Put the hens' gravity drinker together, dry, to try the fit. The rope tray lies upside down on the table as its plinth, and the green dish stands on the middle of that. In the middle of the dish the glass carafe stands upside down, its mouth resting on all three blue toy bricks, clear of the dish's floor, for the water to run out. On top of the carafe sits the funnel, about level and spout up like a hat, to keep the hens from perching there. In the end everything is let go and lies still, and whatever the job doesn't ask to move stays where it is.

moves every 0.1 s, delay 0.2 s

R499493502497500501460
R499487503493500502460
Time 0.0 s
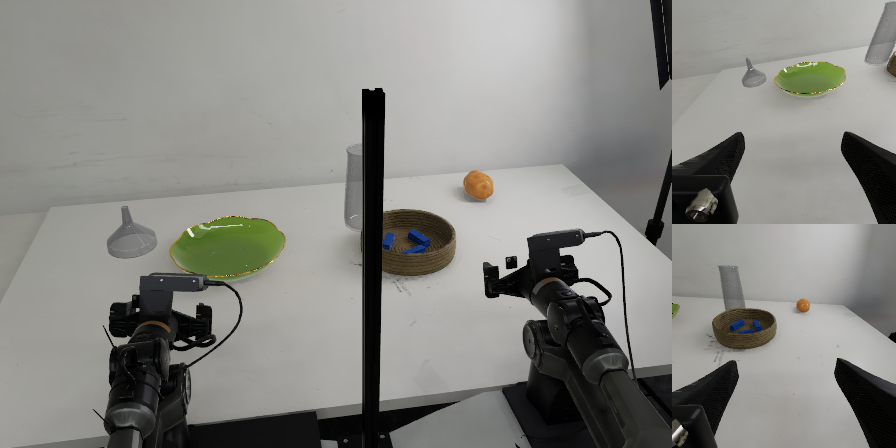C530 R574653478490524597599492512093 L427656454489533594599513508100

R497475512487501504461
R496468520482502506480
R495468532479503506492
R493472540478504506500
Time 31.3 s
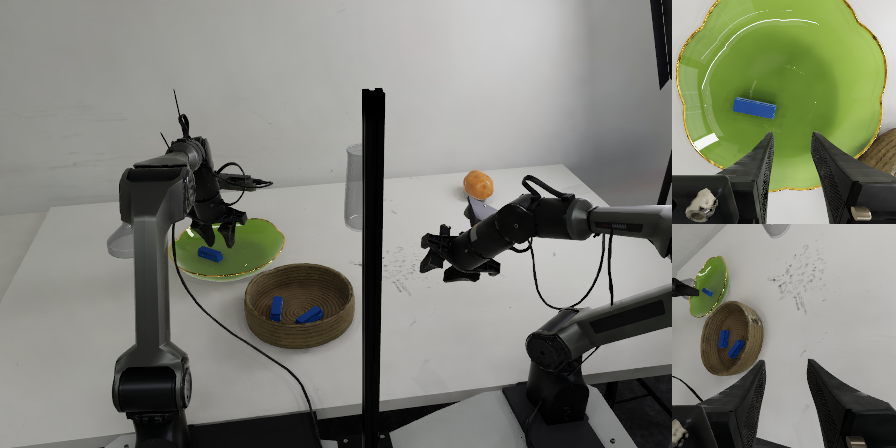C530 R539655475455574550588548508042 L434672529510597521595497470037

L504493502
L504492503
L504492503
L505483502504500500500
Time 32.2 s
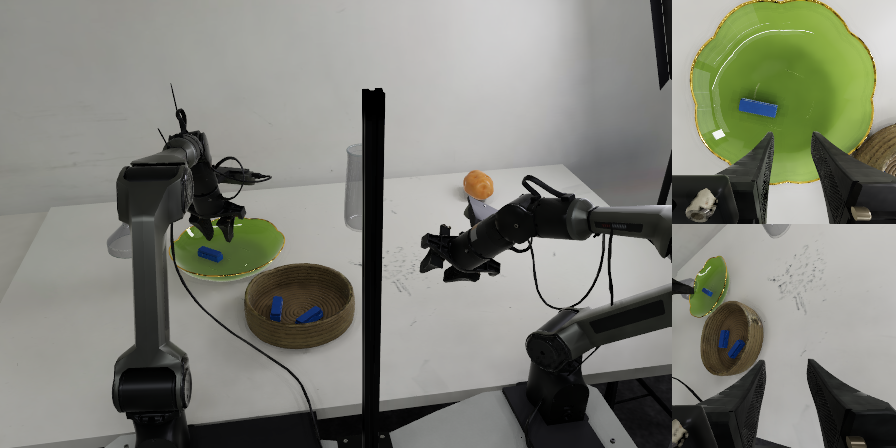C530 R539655475455574550588548508042 L438666527511597524595497469037

L534492485504505500500
L537494483505505500500
L526494490504504501500
L525494488505504501500
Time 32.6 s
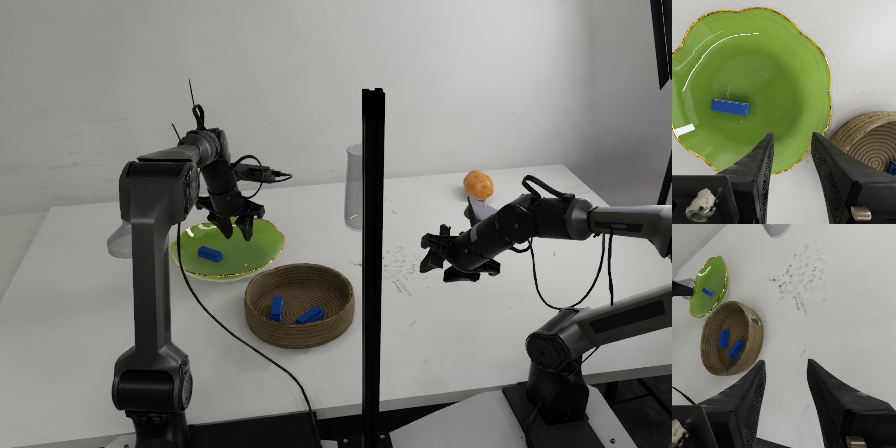C530 R539655475455574550588548508042 L451663520513596525593497462037

L527495484505505501500
L532495479505506500500
L524495487504504500500
L523495485504504500500
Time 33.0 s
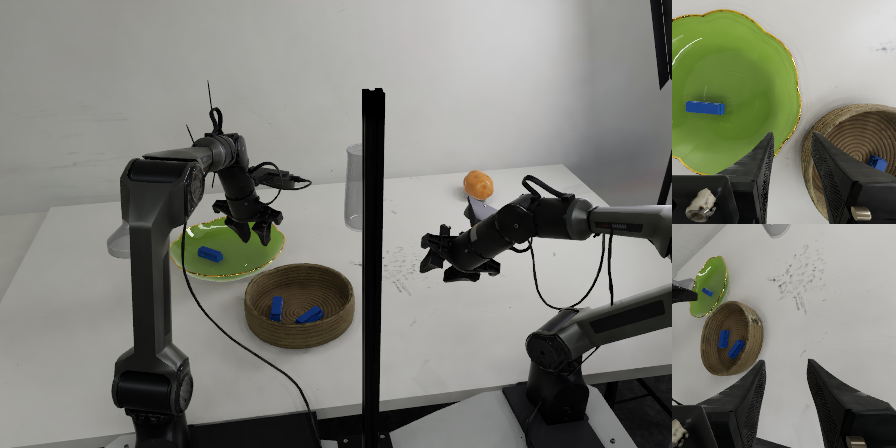C530 R539655475455574550588548508042 L459663514514595527591499458037

L525496480505505500500
L530496474505507499500
L522496483504505499500
L520496482504505499500
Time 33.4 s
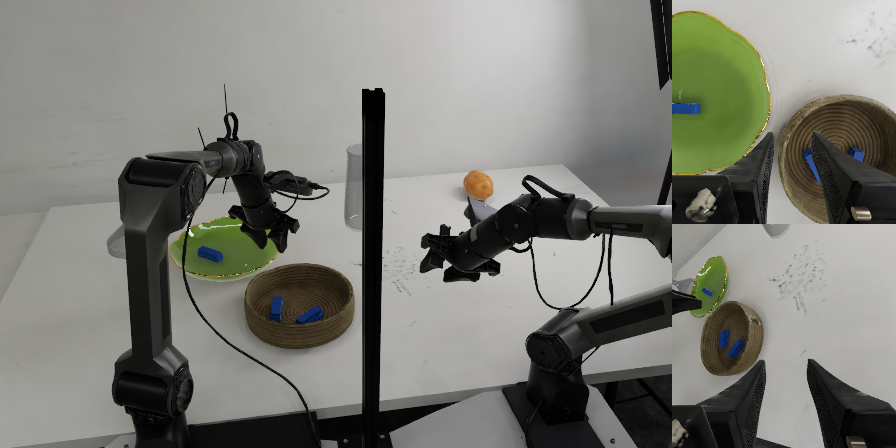C530 R539655475455574550588548508042 L468663507516595528588499452037

L521497478505505499500
L526498471505506499500
L519497481505505499500
L517498480505505499500
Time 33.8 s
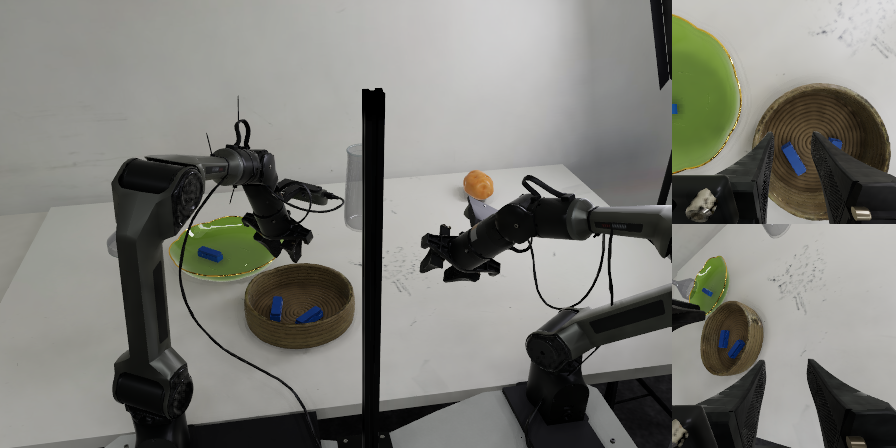C530 R539655475455574550588548508042 L476663497520594529584499446037

L516498477505505498500
L517499474504506498500
L516499477504505498500
L512503485504504499500
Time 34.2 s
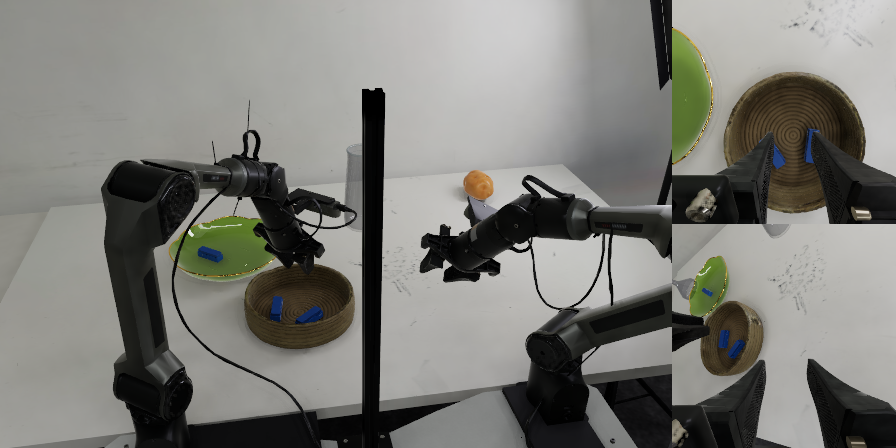C530 R539655475455574550588548508042 L480663489522593530582499442037

L508506490504503499500
L506507494503502499500
L505506496503502499500
L505505498503502499500
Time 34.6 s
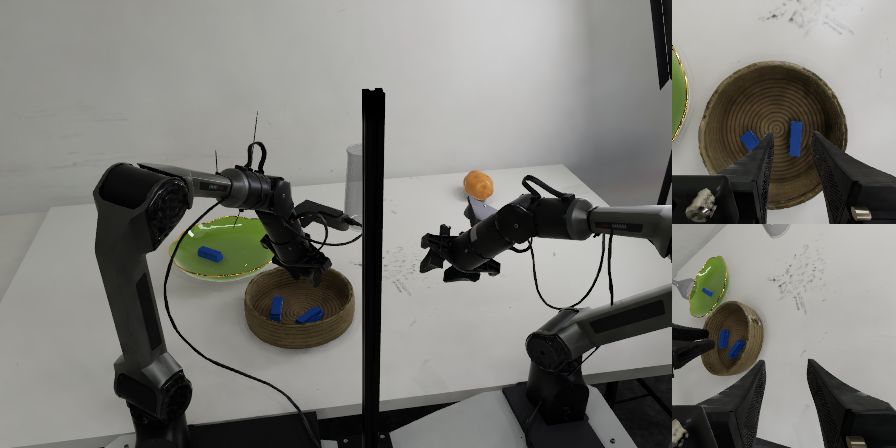C530 R539655475455574550588548508042 L483666484524592531579499439037

L505504498503502499500
L504503498503502499500
L505503498503502499500
L504503499503501499500
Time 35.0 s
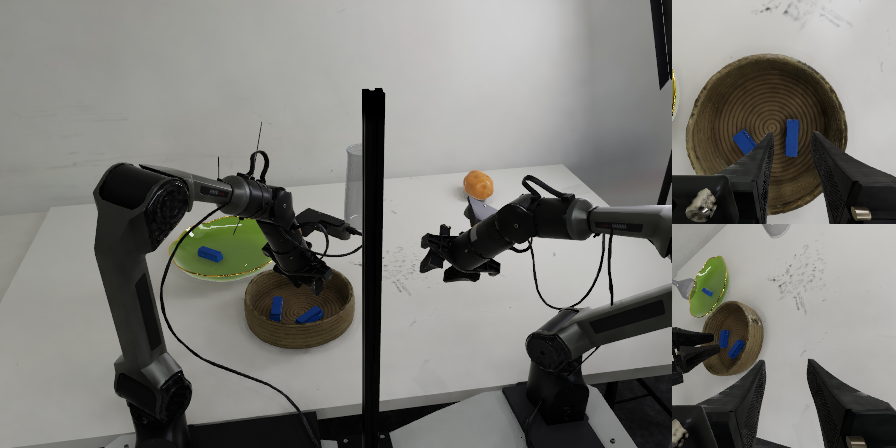C530 R539655475455574550588548508042 L484669482524592531579500438037

L504500500
L503498501
L503497502
L503497503
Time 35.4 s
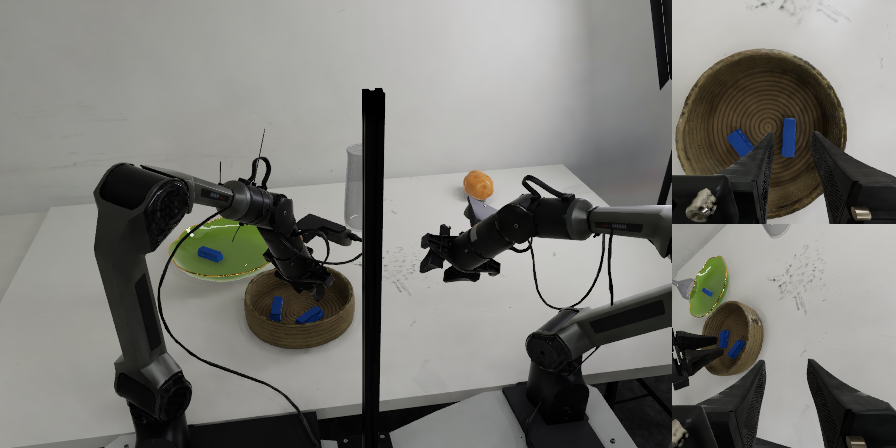C530 R539655475455574550588548508042 L484670481525592531579500438037

L502497503
L502497503
L502497502
L501498501
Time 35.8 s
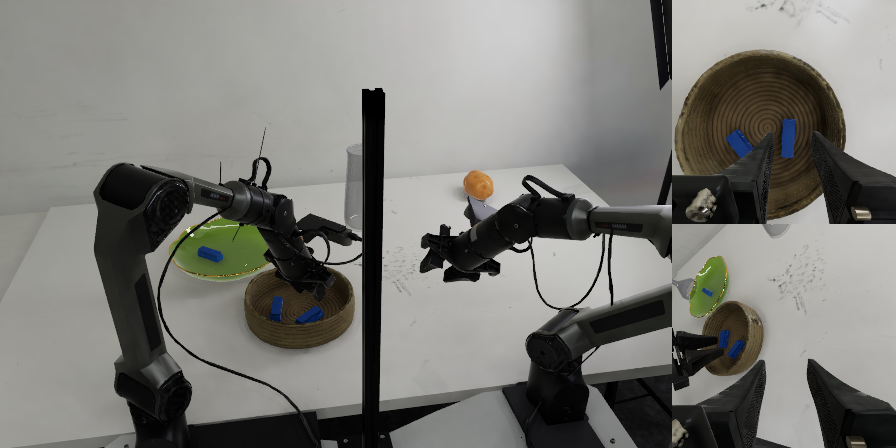C530 R539655475455574550588548508042 L485670482526591532579500438037

hold
hold
hold
hold
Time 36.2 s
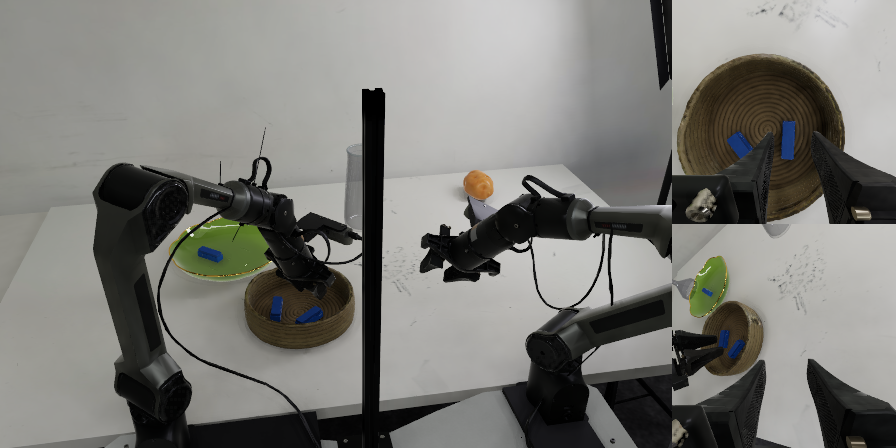C530 R539655475455574550588548508042 L485669482526591533578500438037

L499508500499502500500
L498516501499503501500
L497523501499503501500
L497527500
L497526500498501501500
L497522501
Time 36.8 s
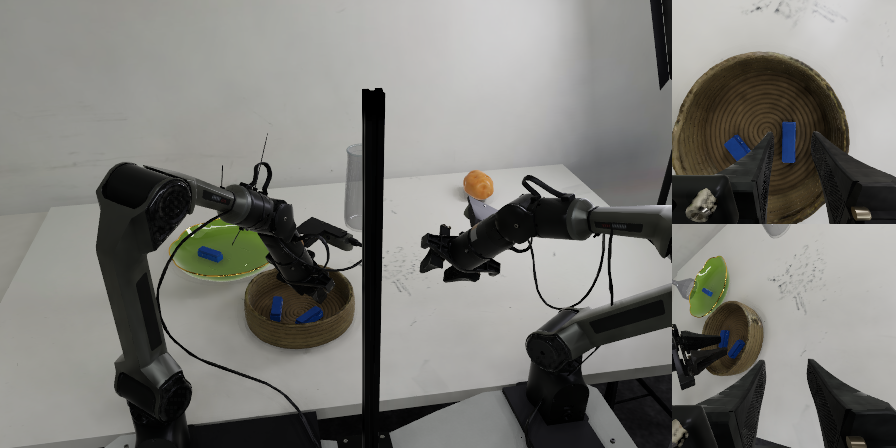C530 R539655475455574550588548508042 L485675482527591533576501435037

L498518501
L498516500
L497515500498500500500
L497515500
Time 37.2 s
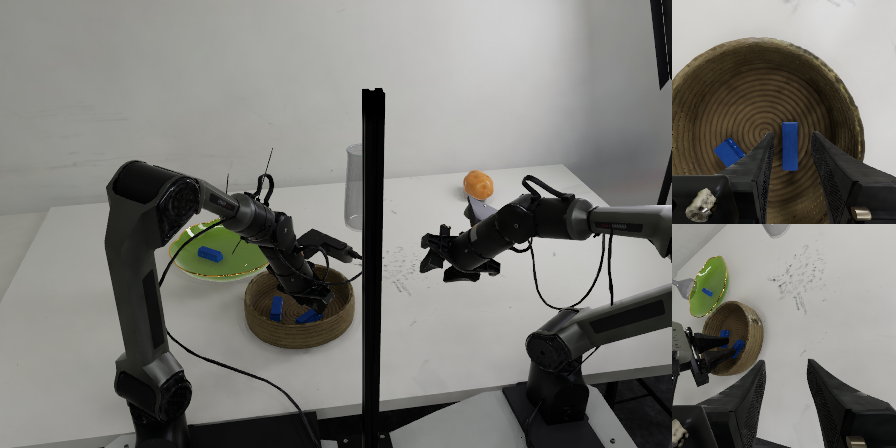C530 R539655475455574550588548508042 L485678482527591533575502434037

L497515500
L497514500
L497511500
L497508499
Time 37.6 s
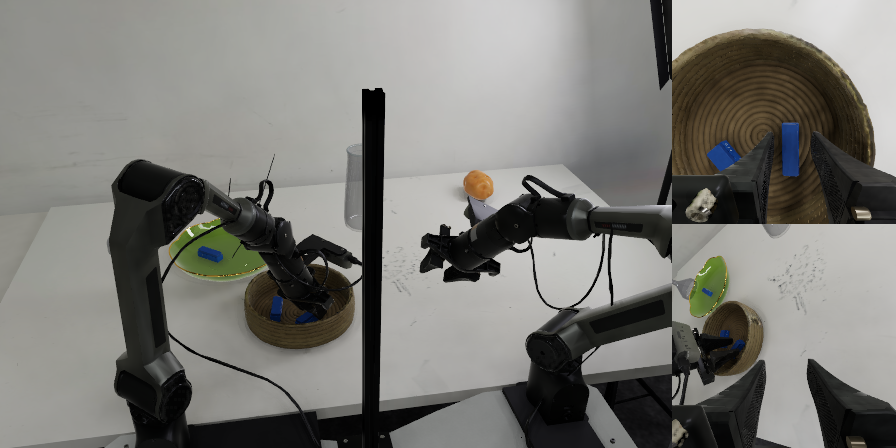C530 R539655475455574550588548508042 L485681482527591532575501433037

L497507499
L497506499
L497506499
L497506499
L498505499
L499504499
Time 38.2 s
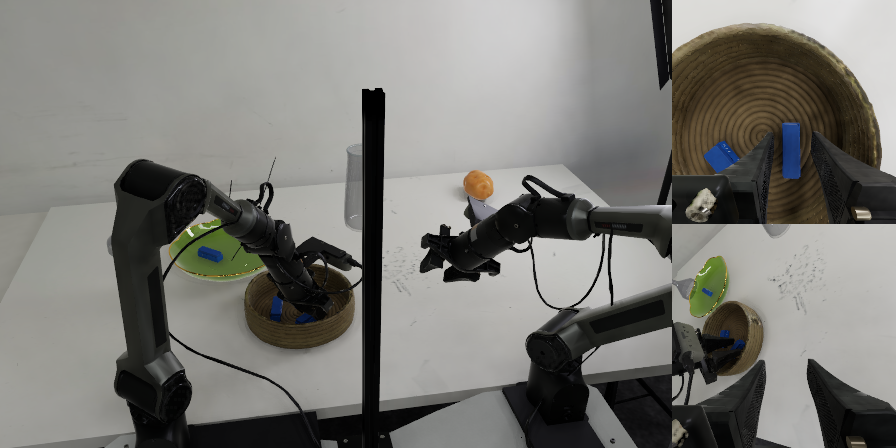C530 R539655475455574550588548508042 L485682482527591532575501434037

L499502500
hold
hold
hold
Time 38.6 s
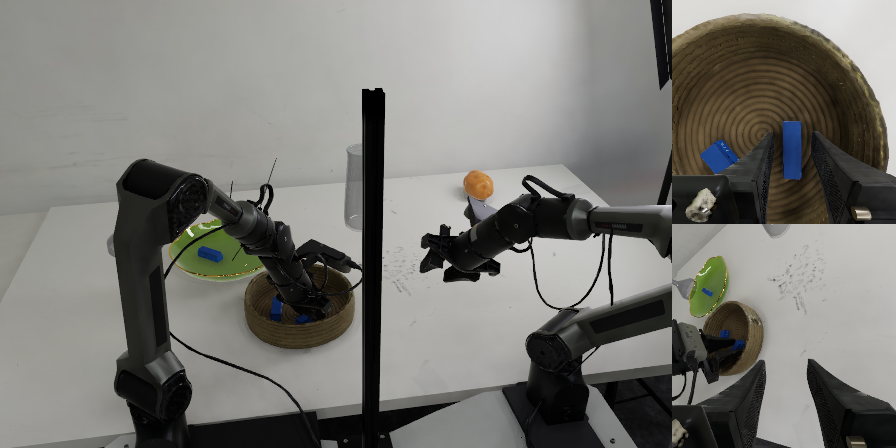C530 R539655475455574550588548508042 L484683482527591531575500434037

hold
L500500500499500500489
L500500500499500500489
L501500500500501500495
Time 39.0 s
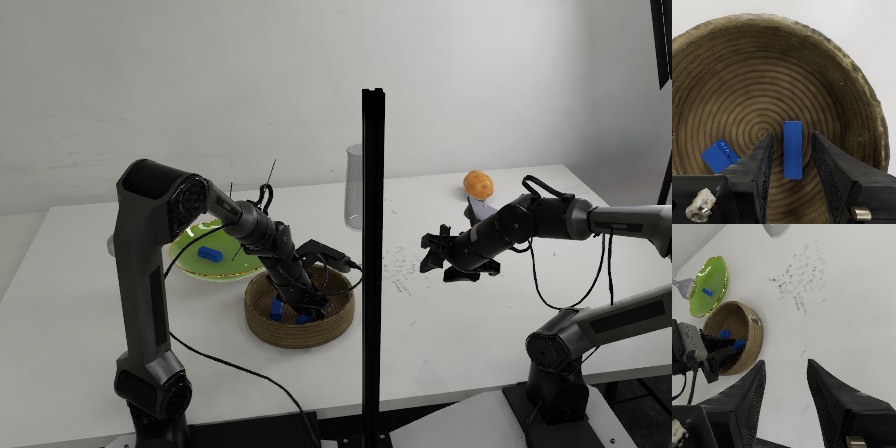C530 R539655475455574550588548508042 L484683482527591531575500434031

hold
hold
hold
L501499500500500500482
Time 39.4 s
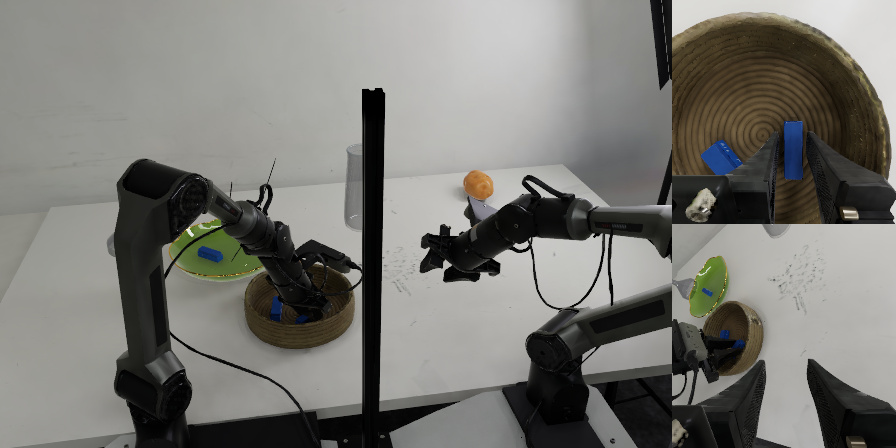C530 R539655475455574550588548508042 L484684482527591531575500434026

L501499500500500500482
L500499500500500500490
L500500500500500500491
L500500500500500500491
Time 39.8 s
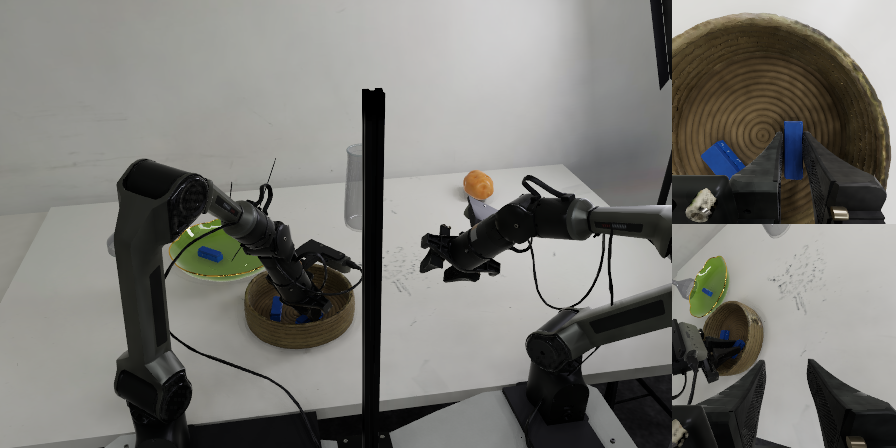C530 R539655475455574550588548508042 L484684482527591531575500434018

hold
hold
L500489500
L500478501
L499462506
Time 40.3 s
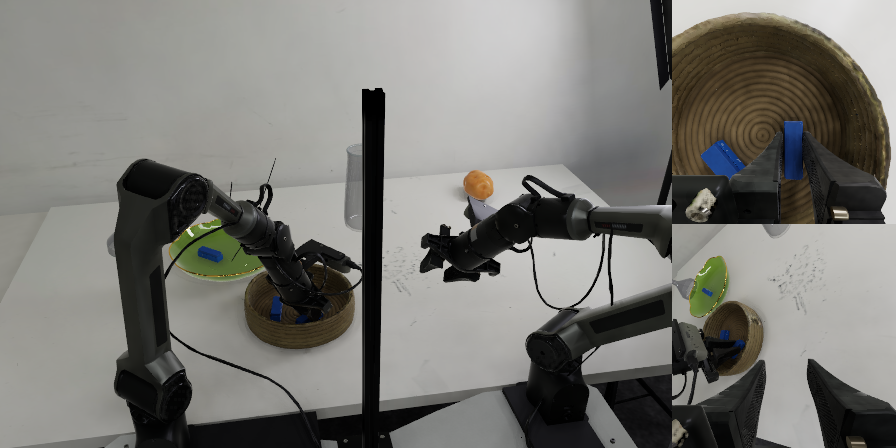C530 R539655475455574550588548508042 L484683482527592530575500434018

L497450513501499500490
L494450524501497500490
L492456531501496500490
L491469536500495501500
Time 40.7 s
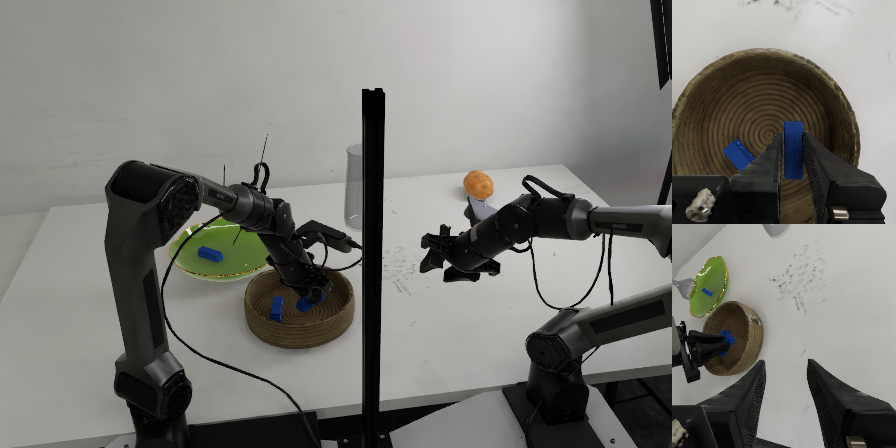C530 R539655475455574550588548508042 L485670486527592530575499434011

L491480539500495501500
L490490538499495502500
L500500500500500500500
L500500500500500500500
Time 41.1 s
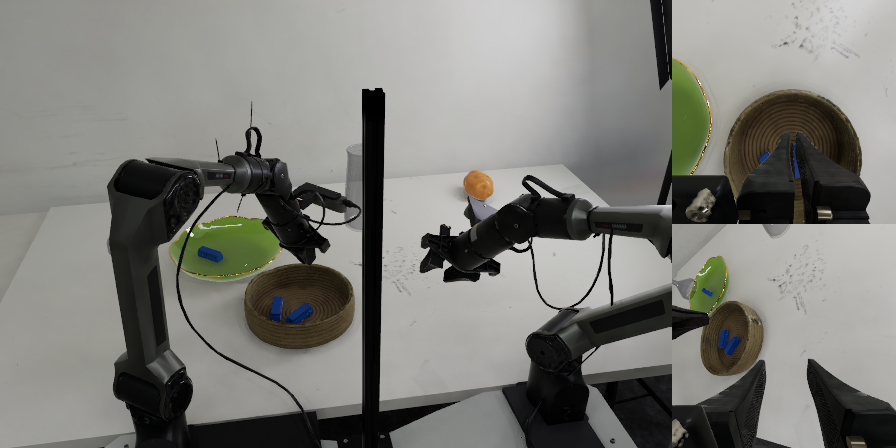C530 R539655475455574550588548508042 L482661499525591532579500439005

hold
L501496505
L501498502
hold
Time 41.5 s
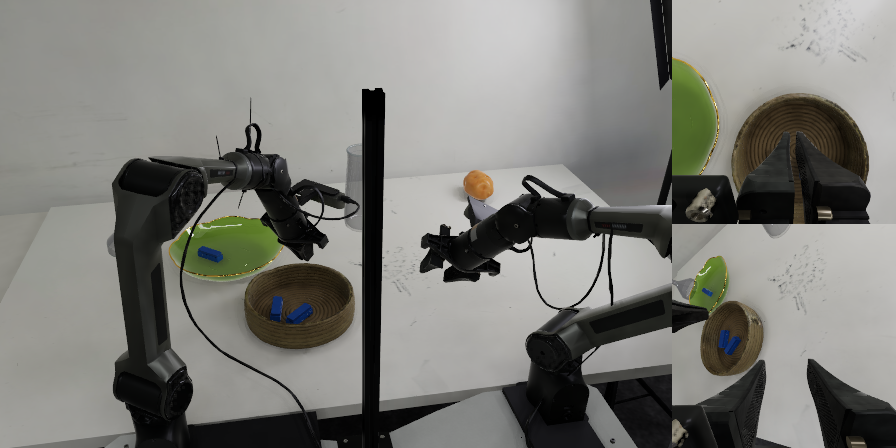C530 R539655475455574550588548508042 L482661499525591532579500438005

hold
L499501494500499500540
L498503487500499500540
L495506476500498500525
